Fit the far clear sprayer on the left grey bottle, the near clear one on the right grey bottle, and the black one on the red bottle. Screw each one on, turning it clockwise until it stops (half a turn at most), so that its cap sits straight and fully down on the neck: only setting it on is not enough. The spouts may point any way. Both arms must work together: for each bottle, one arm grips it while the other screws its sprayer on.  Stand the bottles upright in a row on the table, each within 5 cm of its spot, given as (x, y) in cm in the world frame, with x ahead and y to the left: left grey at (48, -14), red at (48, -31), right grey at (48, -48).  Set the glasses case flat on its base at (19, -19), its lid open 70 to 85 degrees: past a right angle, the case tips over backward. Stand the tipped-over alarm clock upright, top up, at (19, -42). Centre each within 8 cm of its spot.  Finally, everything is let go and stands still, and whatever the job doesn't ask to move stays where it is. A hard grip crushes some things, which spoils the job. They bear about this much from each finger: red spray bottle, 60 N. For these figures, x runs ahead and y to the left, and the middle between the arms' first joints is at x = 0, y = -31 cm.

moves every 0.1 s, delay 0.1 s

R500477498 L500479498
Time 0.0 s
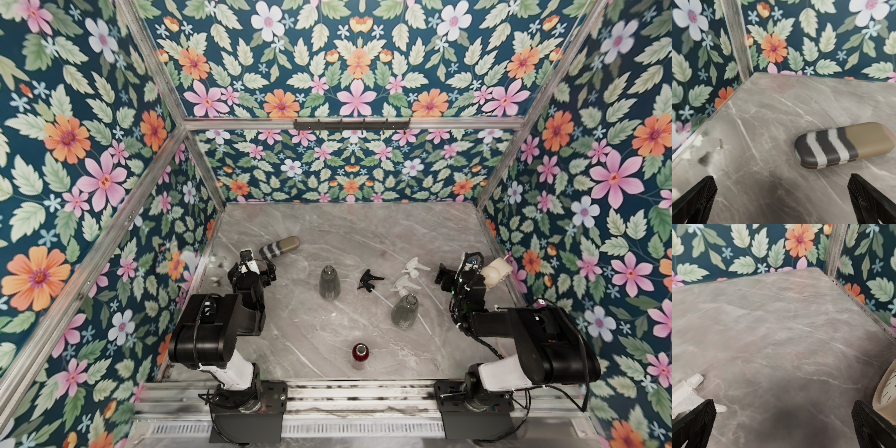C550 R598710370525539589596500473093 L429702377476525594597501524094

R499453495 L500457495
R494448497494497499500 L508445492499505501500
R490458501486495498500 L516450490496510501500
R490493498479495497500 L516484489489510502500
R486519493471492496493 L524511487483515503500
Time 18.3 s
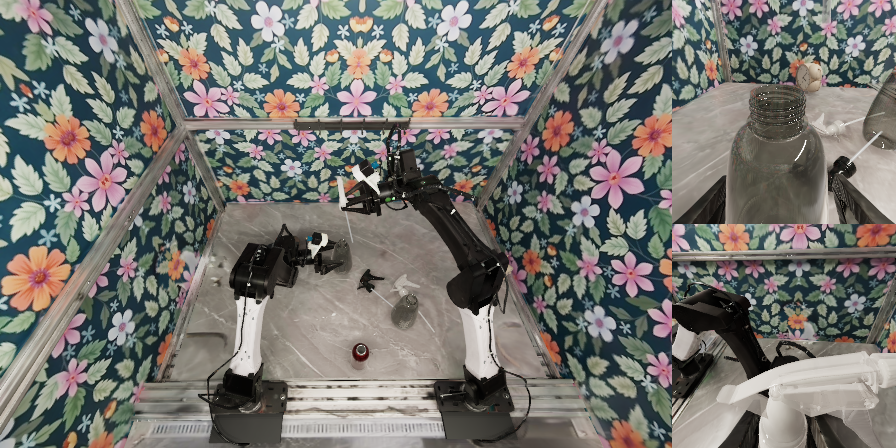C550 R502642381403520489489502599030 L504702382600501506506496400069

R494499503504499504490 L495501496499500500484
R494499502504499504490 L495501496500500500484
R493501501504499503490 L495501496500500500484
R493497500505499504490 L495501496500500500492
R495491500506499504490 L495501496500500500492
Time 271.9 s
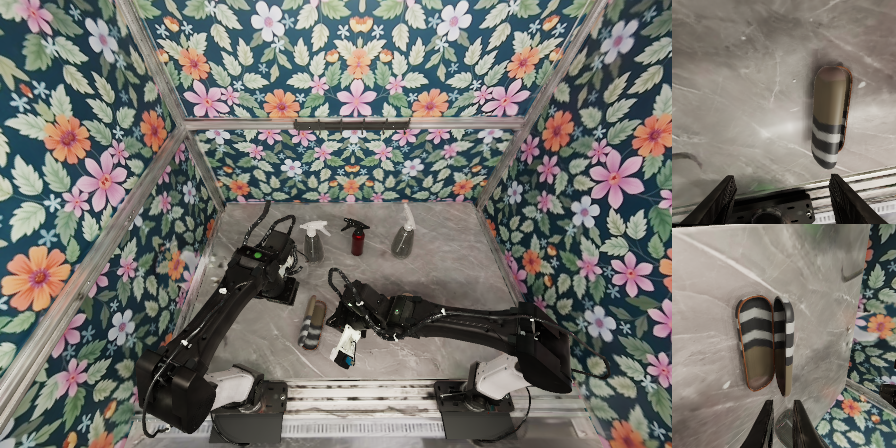C550 R493698322432571515430430512013 L460686336506599514598497480066

hold
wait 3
R495514502499500500495
R489529503499500500495
R485539504
R484550503
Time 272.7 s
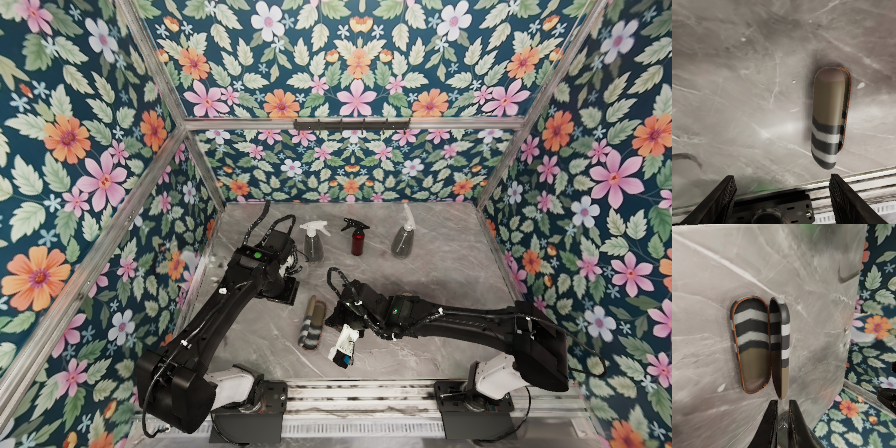C550 R491700322431571515430429511007 L460686337506599515598497480066

R484552502
R485545502
R483538503501501501495
R482533502501501501495
R481530501
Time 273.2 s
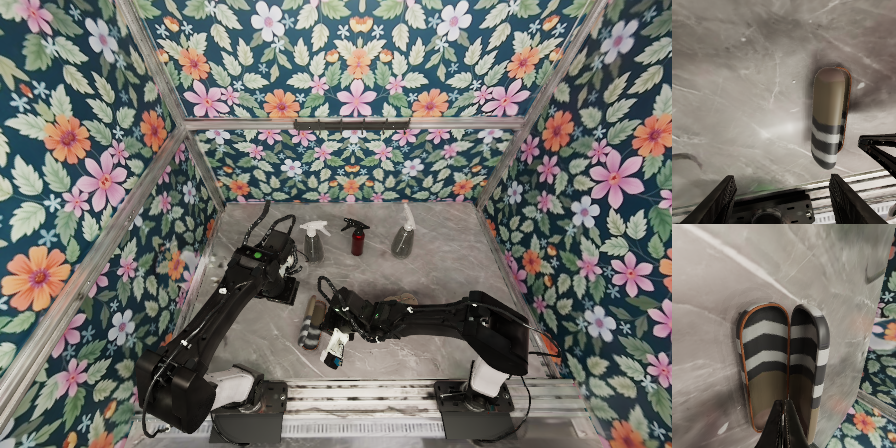C550 R486715325432572513429430512000 L460686337506599515598497480066

R480527502
R482521503
R486518504501502502500
R492519502
R495520501
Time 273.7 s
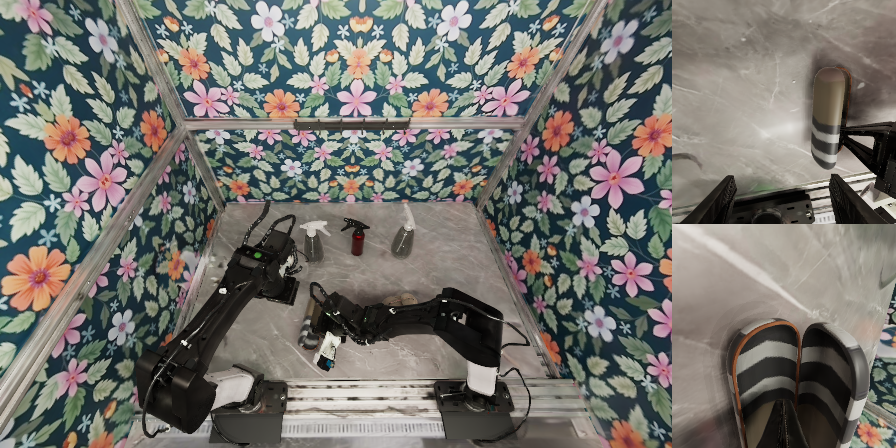C550 R481723325431571513429430511000 L460686337506599515598497480066

R497520500
R498521500
R500523499
R501525498
R503523498500502498500
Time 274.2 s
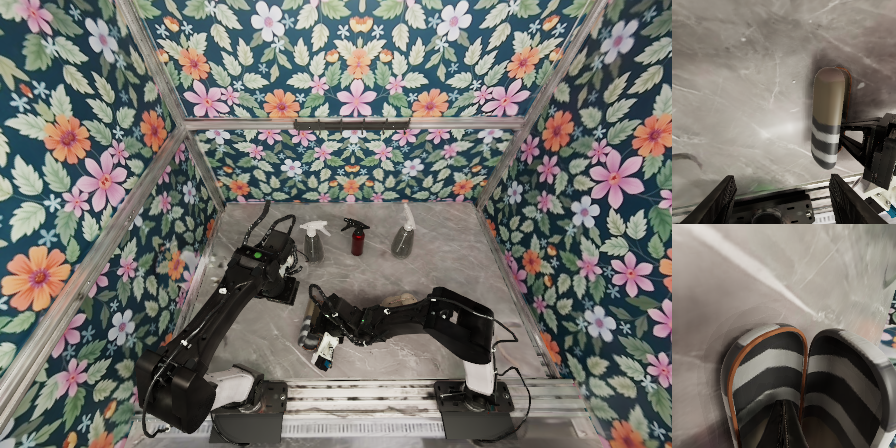C550 R479726326430570513431429511000 L460686337506599515598497480066

R504520497500502498500
R503515497499502497511
R502512497499502497511
R500511497499502497520
R498509498499502497513
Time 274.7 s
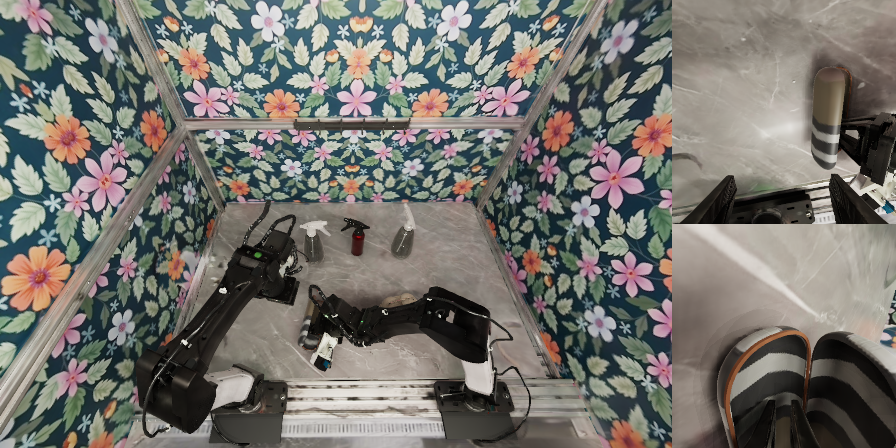C550 R478727326429569514431428510013 L460686337506599515598497480066

R497507498499502497518
R497508498499503496512
R498509497499503496516
R498510497499502496511
R501512497499502496506
